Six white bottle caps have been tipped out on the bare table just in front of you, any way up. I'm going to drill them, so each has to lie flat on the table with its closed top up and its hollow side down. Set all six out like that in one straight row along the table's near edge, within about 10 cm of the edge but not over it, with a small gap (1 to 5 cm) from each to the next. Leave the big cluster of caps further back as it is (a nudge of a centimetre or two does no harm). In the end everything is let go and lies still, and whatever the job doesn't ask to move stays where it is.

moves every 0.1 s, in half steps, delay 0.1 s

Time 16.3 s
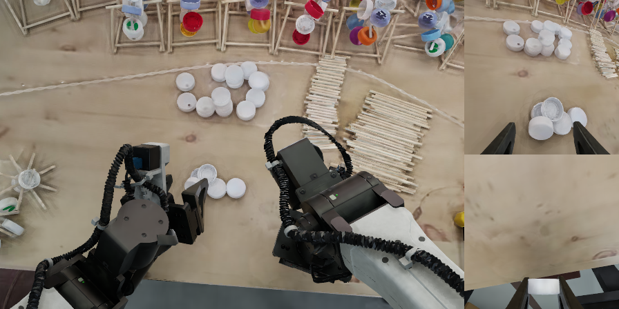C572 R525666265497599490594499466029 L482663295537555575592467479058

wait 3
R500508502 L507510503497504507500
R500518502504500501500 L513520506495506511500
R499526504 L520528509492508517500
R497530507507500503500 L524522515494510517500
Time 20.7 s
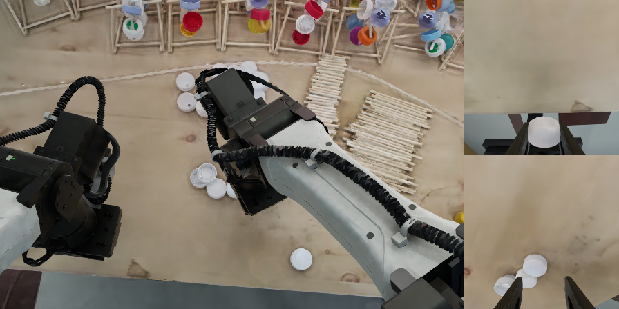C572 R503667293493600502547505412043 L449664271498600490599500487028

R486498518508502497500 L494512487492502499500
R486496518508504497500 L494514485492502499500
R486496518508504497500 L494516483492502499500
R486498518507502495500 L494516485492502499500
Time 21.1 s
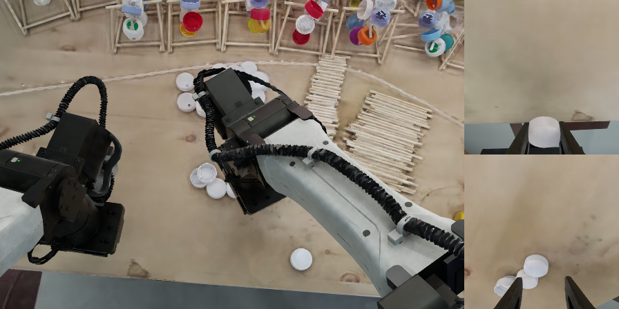C572 R503667293493600502547505412043 L449666273499600493599500487028

R486496518508502497500 L494514485490502499500
R486496518508502497500 L494510483490502499500
R486496518507502495500 L493504479488502500500
R486496518508502497500 L492502475488502500500
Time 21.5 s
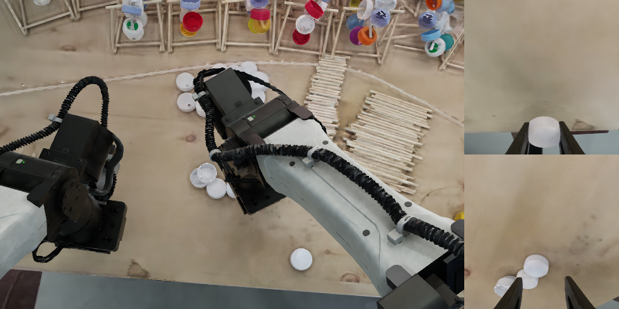C572 R503667293493600502547505412043 L450668275500600495599500487028

R486496518508502497500 L490500473486502500500
R488498518507502495500 L490500471486502500500
R488498516507502495500 L492500469486504500500
R488498516507502495500 L492500469486504500500
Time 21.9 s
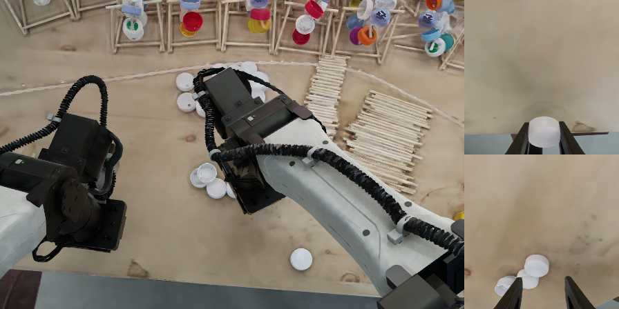C572 R503666293493600502547505412043 L450668275500600496599500487028

R488498518507502495500 L492500469486504500500
R488498516508502497500 L492498471486504500500
R486498516508502497500 L492498471486502500500
R488498516507502495500 L492498471486502500500
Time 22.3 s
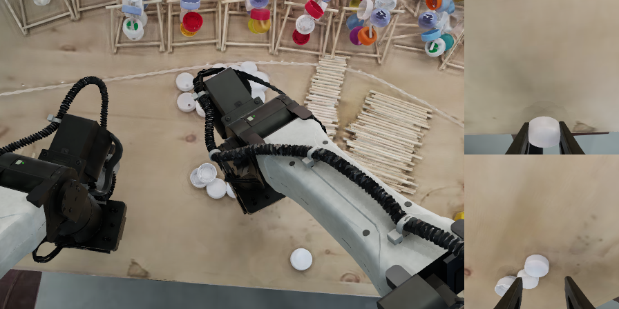C572 R503666293494600503547505412043 L450668275500600496599500487028

R488498516507502495500 L492498471486502500500
R488498516507502495500 L492498471486502500500
R488498516508502497500 L492498471486502500500
R488498516508502497500 L492498471486502500500
R490498516506502497500 L494498471486502502500
R490498516506504497500 L494498471486502502500
R490498514506504497500 L496498474488502502500
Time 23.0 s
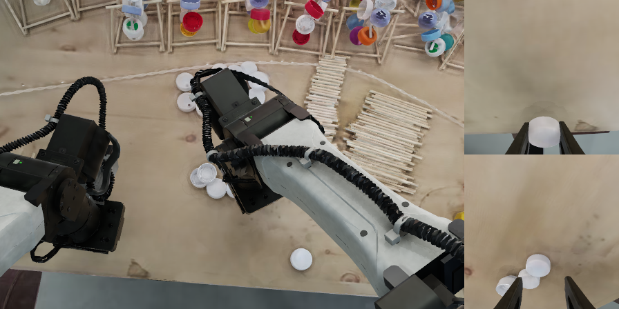C572 R503667294494600503547506412043 L449668274499600494599500486028

R492498513506502497500 L497498478490502501500
R491496511506502497500 L497498480490502501500
R492496513506502497500 L497498480490500501500
R491498511506502497500 L497498480490500501500
R491496511 L497498480490500501500
R491498511 L497498480490500501500
R491498511 L497498480490500501500
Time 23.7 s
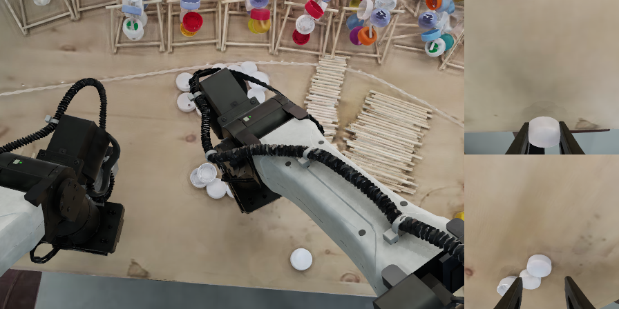C572 R503667294494600504547506412043 L449668274499600493599500486028

R491498511 L498498484492500501500
R491498511 L499500490
R491496511 L501500494
R493498511
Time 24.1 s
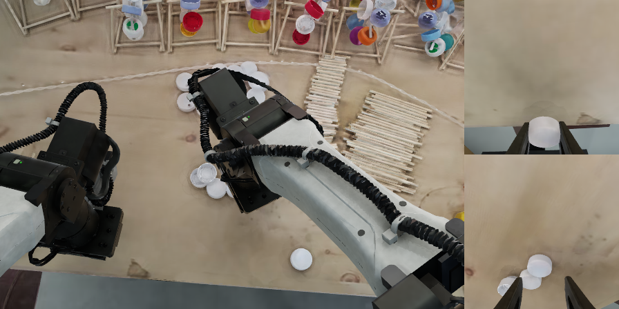C572 R502666294495600504547506412043 L448668272498600490599500486028

R495498509
R499500506
R499500506
R490512503498498498500 L500508500
R482524503495496497500 L500518502
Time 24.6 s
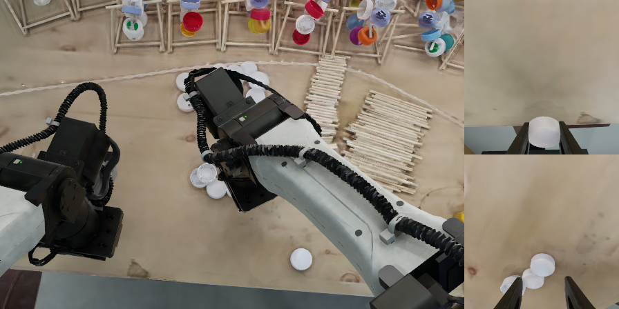C572 R502666295495600505546507412043 L448668272498599490599500486028

R480536499493494495500 L500528502502498500500
R479540497491494493500 L501532506
R486534500493496495500 L502528516510498497500
R492526503493498495500 L503522522510498497500
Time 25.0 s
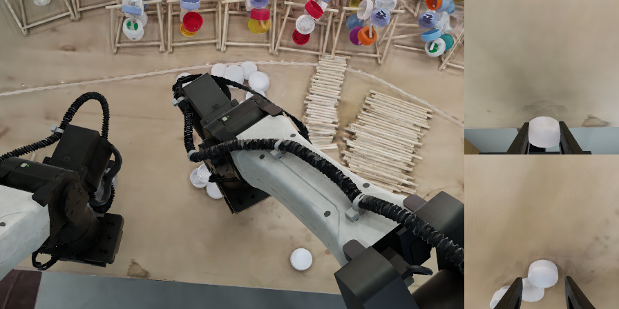C572 R499673294499600500549500413043 L448672269497599486599501486028

R496516503 L505516523510498497500
R498508502 L505512522510500497500
R500504498 L504508518510500497500
R502504498 L504506516510500497500
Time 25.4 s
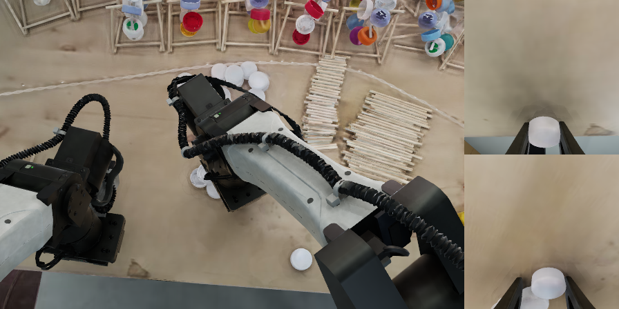C572 R499675295500600499549499413043 L448673270498599487599500486028

R502504498498500498480 L504506518508500497515
R502504498498500498480 L504504518508500497515
R501504496498500498490 L504504518508500497510
R501504496 L504504518508500497500
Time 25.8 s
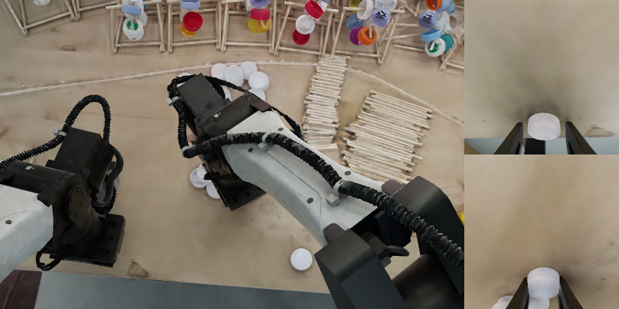C572 R498675295499600499549499413028 L448674269498599487599500486042

R502504498 L504502518508500497500
R502504498 L504502518508500497500
R502484498500500500506 L504494518508500497500
R502462498 L504486518508500497500
R508438483503500504500 L505474520508500497500
R513414466505500505500 L505460520508500497500
R520410455505500505500 L505454522510500497500
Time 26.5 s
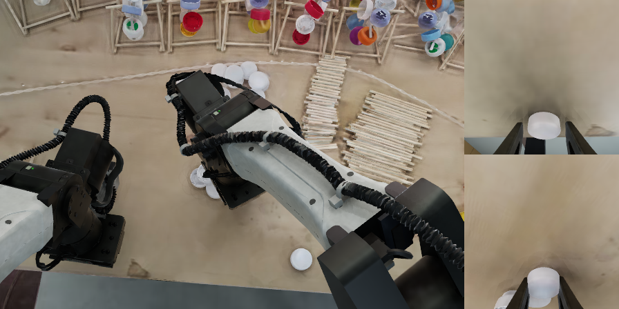C572 R498670295498600501549502413028 L448673269497599486599501486042

R531422431503500504500 L504448530510500497500
R540446412498500500500 L504446532510500497500
R548460396 L503444536508500497500
R536470424 L502456526506500497500
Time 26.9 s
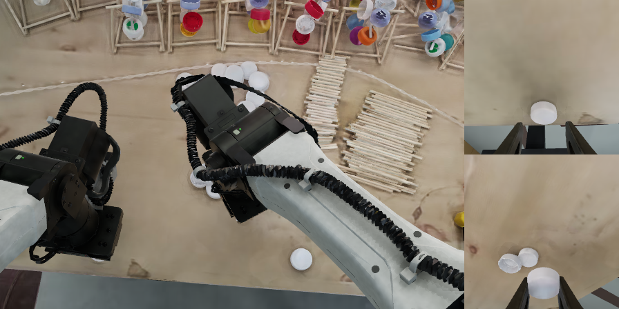C572 R501659286494600506550508414028 L448667273498599488599500486042

R534468428498502500500 L502462530
R537468422 L503466536
R545464405498502502500 L503464548
R542488411496502499500 L504466554
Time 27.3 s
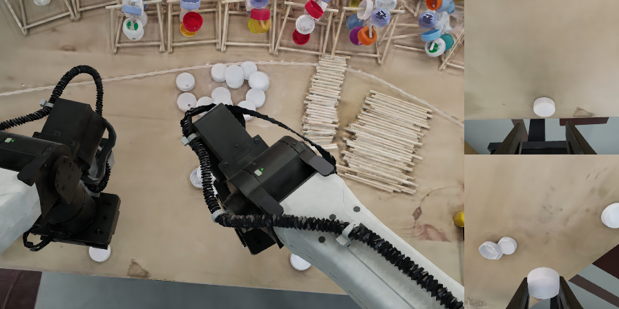C572 R504654277492599508550511414028 L448662277498599489599500486042

R539522422491502495500 L501470552
R532538443489504491500 L501476538
R523546464489504491500 L500480530
R510540484493502495500 L501484522
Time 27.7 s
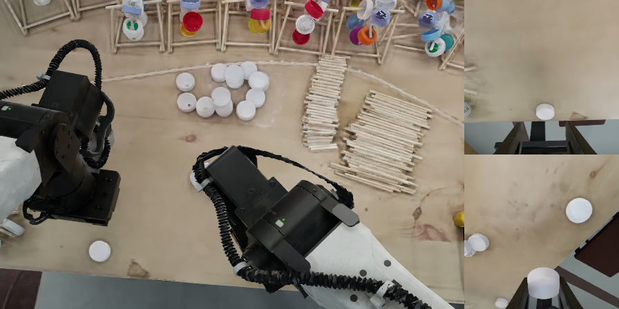C572 R509657268495600504550506413028 L448660282499599489599500486042

R505544491495502495500 L501484522
R505546491493502495500 L501486522
R505534491 L501486520
R505528493 L501488520
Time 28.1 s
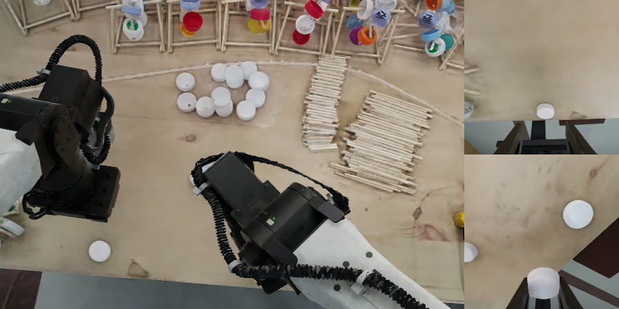C572 R508662268497600502549503413028 L448659283499599488599500486042

R505526491497500496500 L501488518
R507530491495500495500 L501490518
R509532489493500495500 L501490518
R510530488495500495500 L501490518506500499500
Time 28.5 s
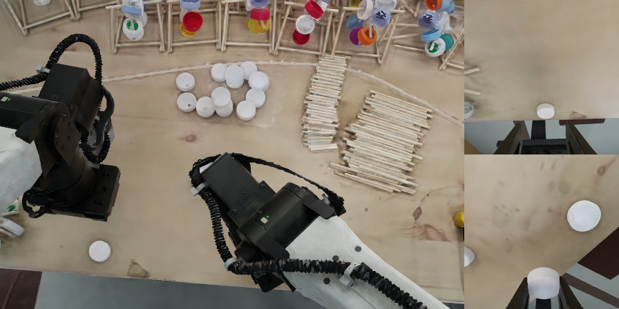C572 R508664268497600501549503413028 L448659283499599488599500486042

R510530488495500495500 L501488518506500499500
R510524488495500497500 L501488518506500499500
R510518488 L501490518506500499500
R510512488 L501488518506500499500
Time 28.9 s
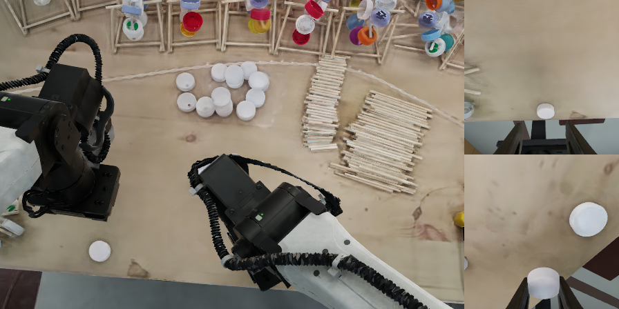C572 R508667268498600501549502413028 L448659283498599488599500486042

R510512488 L501488518506500499500
R512512488 L501488518506500499500
R512512486 L501488518506500499500
R512512486495500497500 L501490518506500499500
R512512486495500495500 L500492514
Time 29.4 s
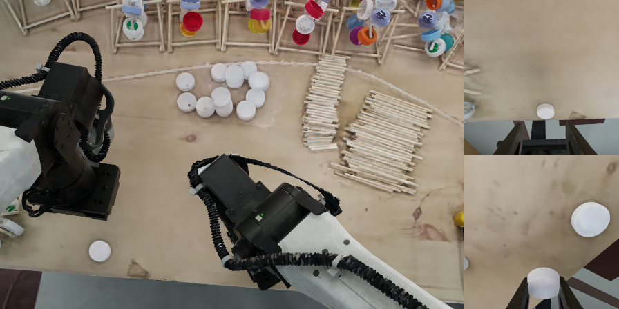C572 R508667269498600501549502413028 L449658284499599489599500486042

R512510486495500495500 L499496508
R512510486495500495500 L499498506
R512510486 L499498506
R512510486 L499498506
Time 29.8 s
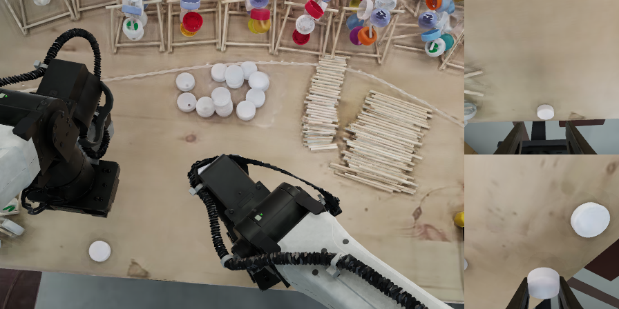C572 R508667269498600501549502413028 L448658285499599490599500486042

R512510486 L499498506
R512510486 L501498506
R512510488 L501498506
R512508488
R509506491
R509504493
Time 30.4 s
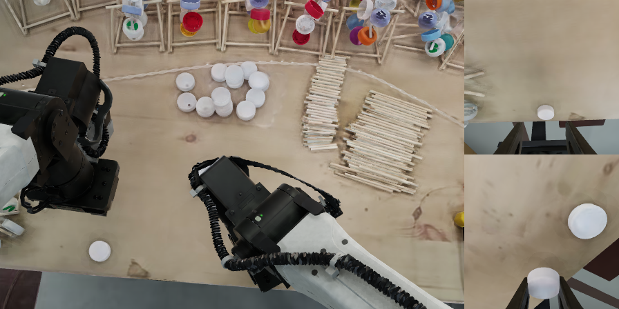C572 R508668268499600500550501413028 L449658285499600490599500486042

R509504493
R507504493
R509504493
R509504493
R509504493
R509504493
R509504493
R507504493
R505502495
R503500495
R504500497
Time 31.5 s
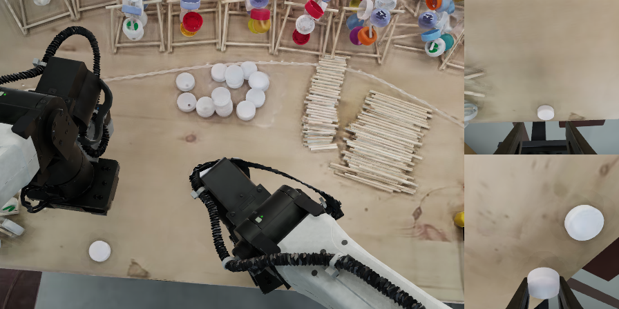C572 R509668267499600499550500413028 L449658285499600490599500486042

R504500497
R503510495
R503520492
R501528492
R495530497500498500500
R490524503
R491520507
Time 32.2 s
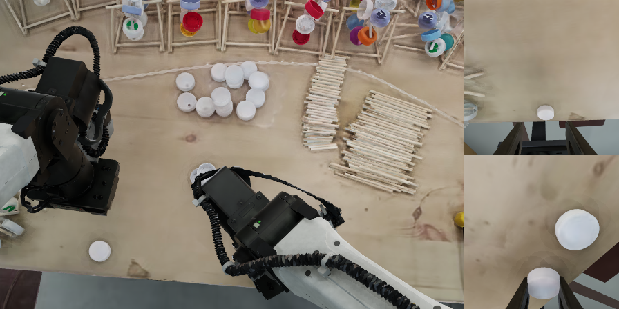C572 R510673265502600497550496413028 L449658285499600490599500486042

R491512507505498503500
R493508507
R493504507
R495502505
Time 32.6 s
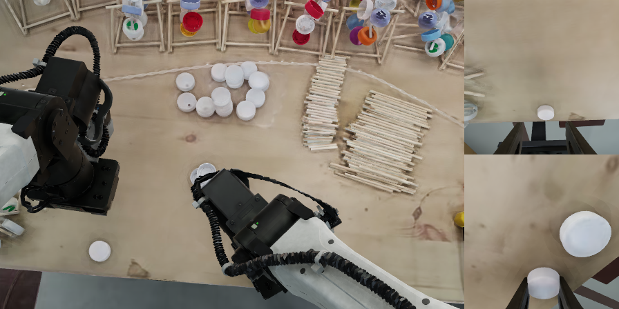C572 R510674265501600498550498414028 L449658285499600490599500486042

R495502505502500502515
R496502503502500502515
R496502503502500502510
R496502503
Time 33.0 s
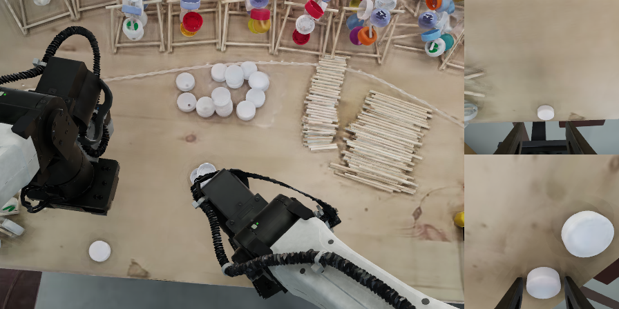C572 R510674266501600498550498414043 L449658285499600490599500486042

R496502503
R496502503
R496502503
R496502503
R497480505503496504500
R497460505505494505500
R481434525509488507500
R466408545512484510500
R449412568514482510500
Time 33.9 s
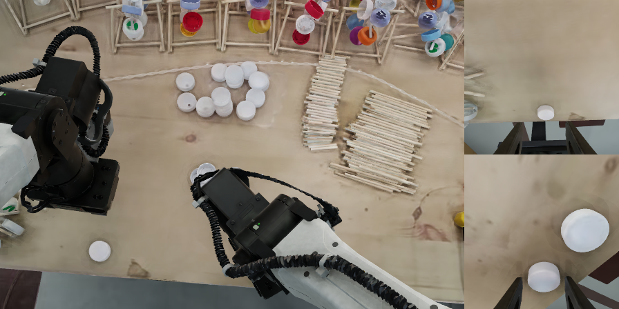C572 R507670268499600500552501414043 L449658285499600490599500486042

R446432574511484509500
R455456569506484501500
R459474566502484498500
R459472570502486500500
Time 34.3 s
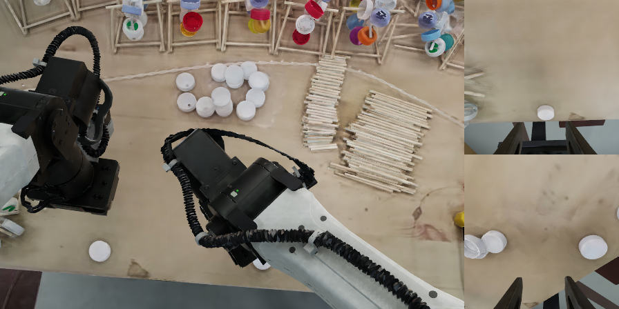C572 R497662279494600506557508418043 L449658285499600490599500486042

R458466575504488501500
R475470554504490501500
R481482549502490500500
R486492544498492498500
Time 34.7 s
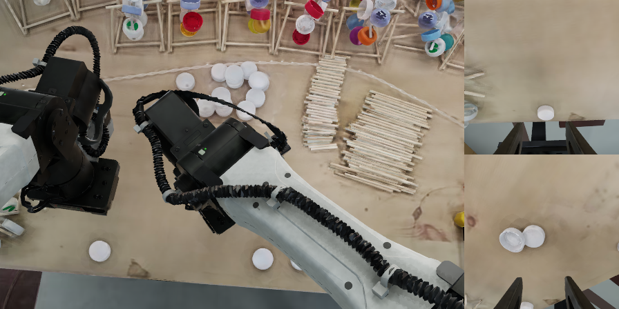C572 R490660287492599508560511421043 L449658285499600490599500486042

R481494553498494498500
R483492549500494498500
R487490538500494498500
R496494529498494498500
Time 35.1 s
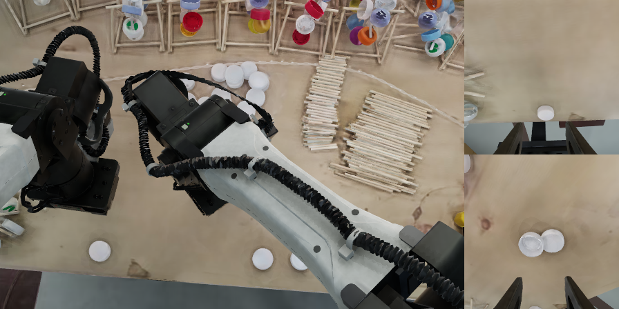C572 R486661294493599508562510422043 L449658285499600490599500486042

R503500522495496497500
R507504519495496497500
R507504519
R505504520496498499500
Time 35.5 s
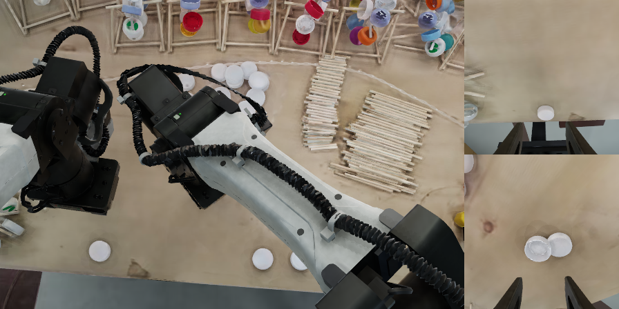C572 R486664295495600506562507422043 L449658285499600490599500486042

R503504520496498499500
R501498520
R502494516
R504488514
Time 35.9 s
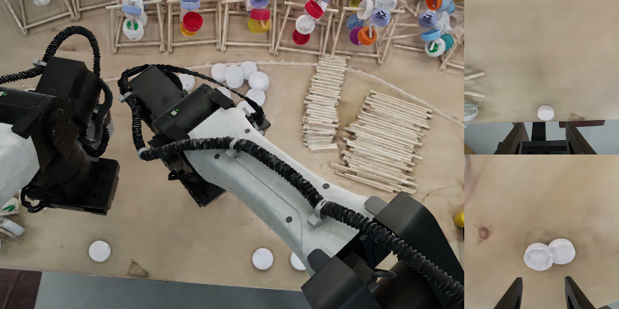C572 R486666296496600504562506422043 L449658285499600490599500486042

R504486514
R504486514
R504486514
R504486514
R504486514
R503490510
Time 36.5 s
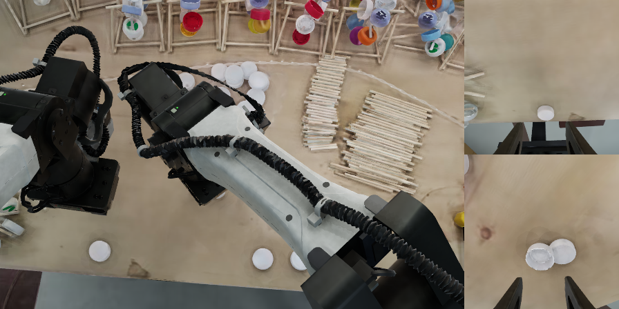C572 R486664297496600505562506422043 L449658285499600490599500486042

R503496504
hold
hold
hold
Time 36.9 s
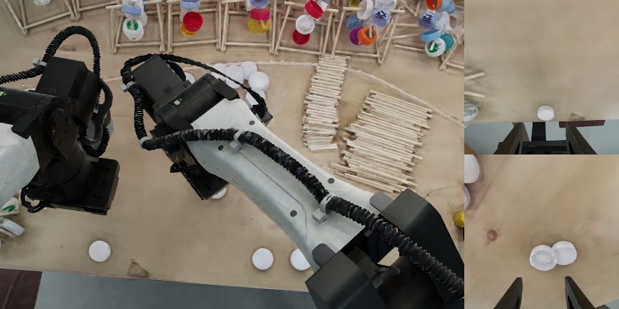C572 R487664298496600504563506423043 L449658285499600490599500486042

hold
hold
hold
hold
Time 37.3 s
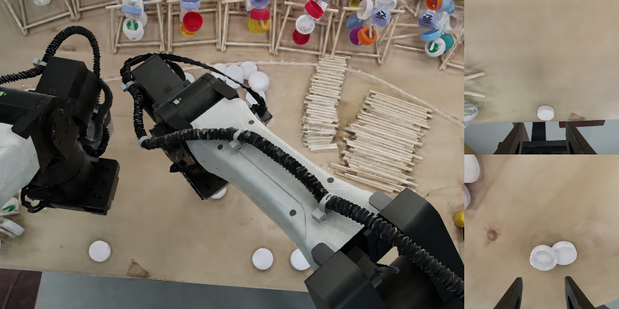C572 R487664298496600504563506423043 L449658285499600490599500486042

hold
R500512500498500498500 L504498499501498496500
R503522504495502497500 L506498501501496492500
R503532506495502495500 L510496503502494488500
R503536506493502495500 L514494502501494482500
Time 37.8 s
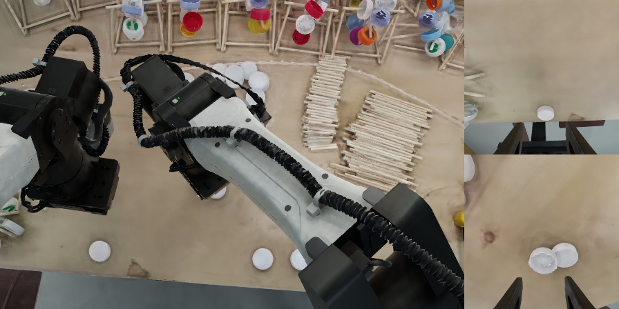C572 R487667298498600502563503422043 L449658285500600491599499487042

R501528504495502495500 L521492503503492475500
R499520504 L527490504504490471500
R498510502 L531486506506490469500
R500506502500500498500 L533484505507490467500
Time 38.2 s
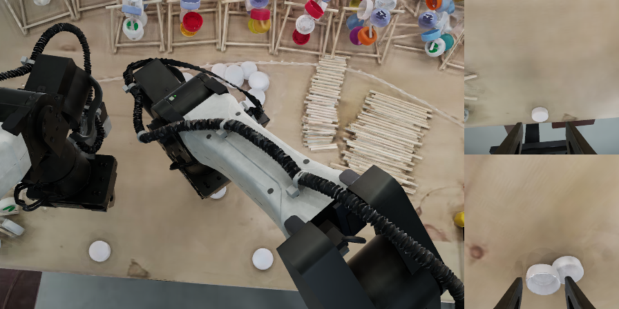C572 R487671298500600499563499422043 L450657286509599491599490492042

R500504502 L533482503507488465500
L535480503509488462500
R502502500500500500480 L536480501509488462500
R502502500500500500480 L536482499509490462500
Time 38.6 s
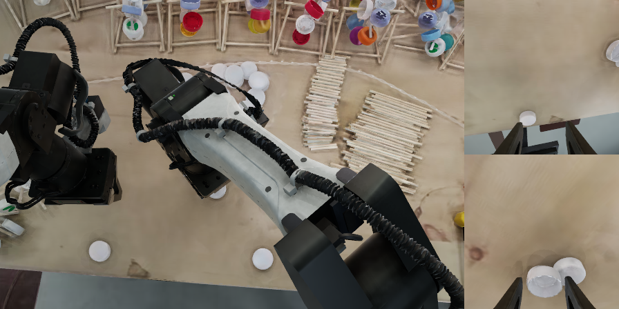C572 R487671299500600499563499422034 L454656288523597495597476497042

R500502500500500500490 L536484495507490463500
L535486493505488461500
R500488500506494501500 L538486495505488461500
R500474500512490502500 L538484495505488461500
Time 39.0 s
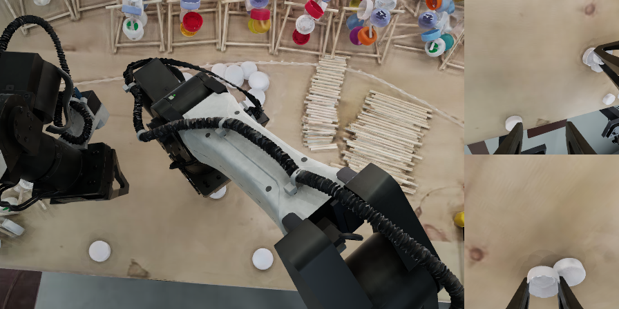C572 R487671299500600499563499422028 L457654289537593498593463501043

R500454502523480503506 L538484495507488461500
R502436502533472505500 L538482497507486461500
R503426508544466508500 L538480497507486461500
R500428514552464511500 L538478499507486461500
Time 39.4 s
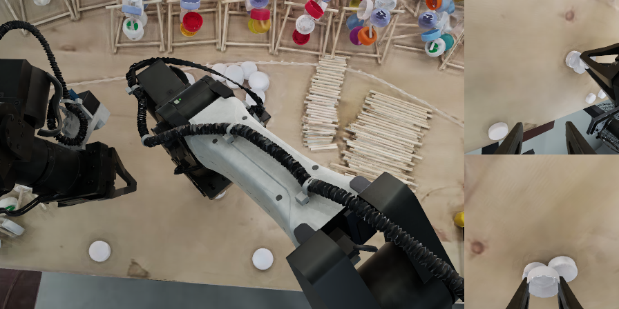C572 R489667298498600505570505428028 L460653289550587502587450504043

R494440517554462511500 L536478499506486459500
R493452519554460511500 L536478499506484459500
R491454523556460510500 L536478501504484459500
R490452528556460512500 L538476501506486459500
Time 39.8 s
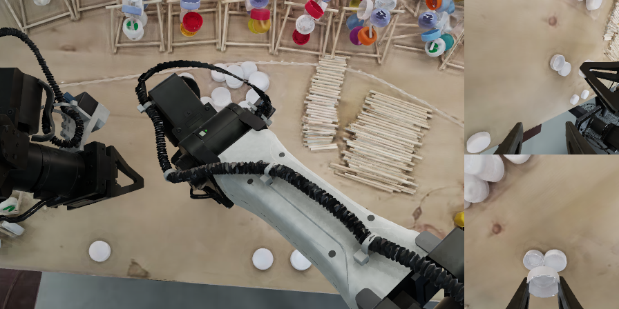C572 R492662297492597521581519444028 L464652290561579506578438508043

R488448530558460512500 L537474503506486459500
R484446531561460514500 L535472501506486459500
R484448531561460516500 L535470503508486458500
R486446530561460516500 L535470503508486458500
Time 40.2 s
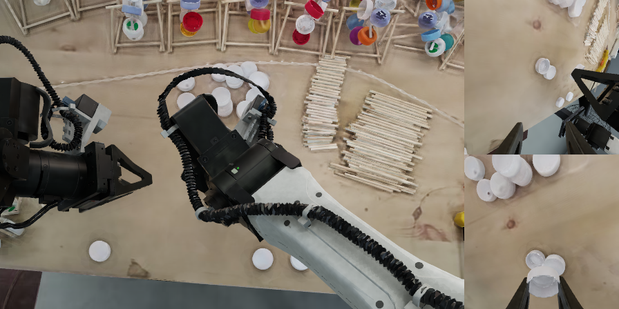C572 R493660297483592536589530465028 L467651291571569512568428512043

R484442533561462518500 L535470503508486458500
R482438533563462517500 L533468505508486458500
R485436534561462520500 L531468506508486456500
R485434534562462522500 L531466506508488456500
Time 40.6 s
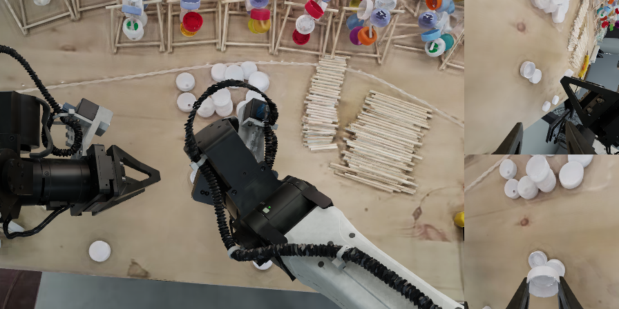C572 R494658298472583549592537490028 L471650292580558518556419515043

R482430533562460524500 L531464506508488458500
R480428527562458524500 L531462508510488458500
R479424525562458526500 L531462506512490458500
R479420523564456525500 L529460506513492460500
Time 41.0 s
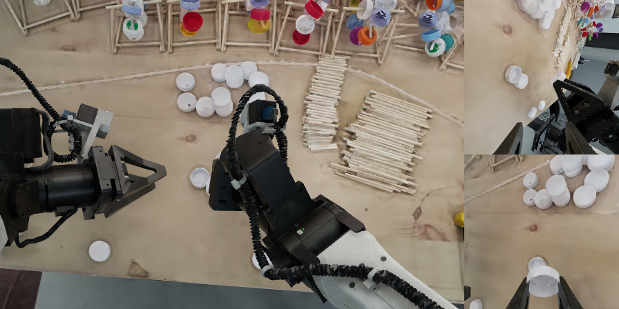C572 R496657300459572557590541513028 L474649293585546526542411519043

R479418521564456525500 L529460506513494462500
R476414519566456525500 L529456506513496464500
R478410517566454525500 L529456504515498466500
R480410513568454525500 L527456502516500467500
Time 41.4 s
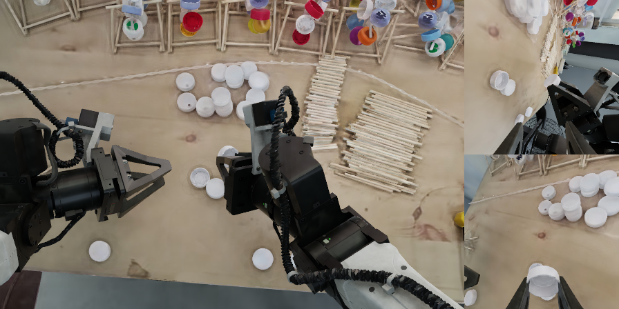C572 R497655302445558559583542536028 L476648295589534532528406520043

R481410509568454525500 L526456500516500471500
R480416503566452523500 L526460500514502472500
R482422501566452521500 L526466498512502474500
R483428496563452519500 L524468499511502474500
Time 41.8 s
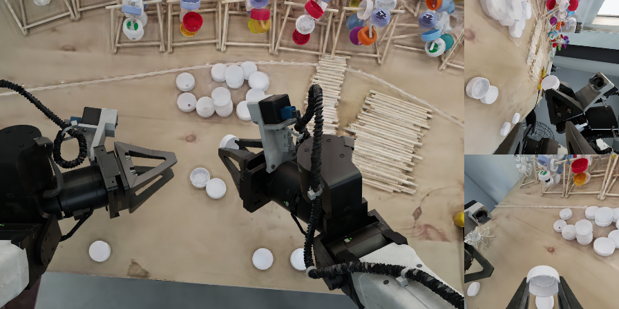C572 R497649304430541558571539559028 L479645297590523536518403517043

R487430492565452519500 L524464499513502476500
R486430488565452519500 L524460501517502477500
R490430483565452517500 L527456504519502479500
R489430479565454517500 L527456508519502479500
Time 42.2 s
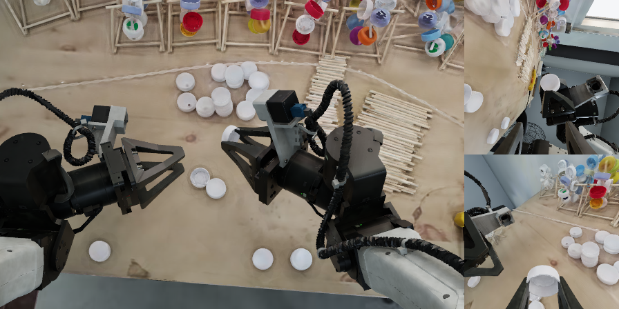C572 R497646306418526550556530577028 L483643298592514536508402516043

R489434479557462514500 L519460505518502483504
R489436481550468513500 L515460508518502487500
R490436483548472511500 L513456508519502491500
R492440489544476510500 L516458510519504493500
